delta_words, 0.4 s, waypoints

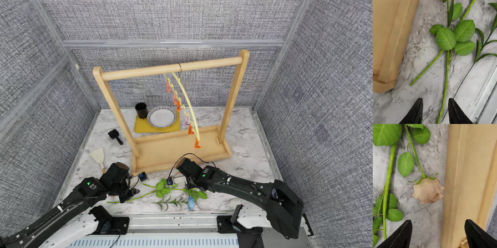R 2 788 326, -27 84 47, -21 -53 82, 70. L -234 790 256, 37 88 28, 45 9 -89, 34. Camera 882, 0 77 63, 100 0 0

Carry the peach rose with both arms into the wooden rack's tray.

R left 14 down 20 away 4 tipnear 1 ccw 8 tipright 8 L right 8 down 23 near 10 tipnear 3 cw 6 tipleft 1 close 5
